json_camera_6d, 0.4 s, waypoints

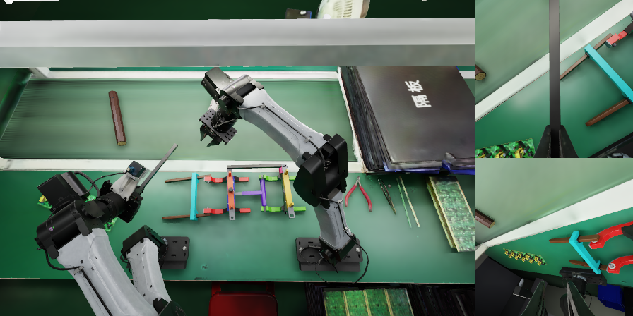R -96 -53 676, -52 45 72, 74 67 11, 24. L -279 91 615, 17 -19 97, 82 57 -3, 9. Camera 773, -2 -38 -92
{"right": {"position": [-0.096, -0.053, 0.676], "rotation": [0.433, -0.589, 0.682, 0.736, 0.668, 0.110], "gripper": 0.024}, "left": {"position": [-0.279, 0.091, 0.615], "rotation": [0.543, -0.800, -0.253, 0.823, 0.568, -0.031], "gripper": 0.009}}

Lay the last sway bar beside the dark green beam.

{"right": {"position": [-0.098, -0.054, 0.676], "rotation": [0.431, -0.582, 0.689, 0.728, 0.676, 0.116], "gripper": 0.024}, "left": {"position": [-0.259, 0.064, 0.631], "rotation": [0.529, -0.812, -0.246, 0.845, 0.532, 0.059], "gripper": 0.000}}
